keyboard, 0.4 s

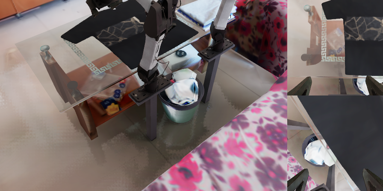R 79 751 1104, -22 98 -2, -9 0 100, 92. L -197 592 1006, -28 88 38, 79 -2 62, 92. Camera 1339, -3 76 65, 100 3 0

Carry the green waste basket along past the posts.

R> d44 f54 s95 i3 q20 l5
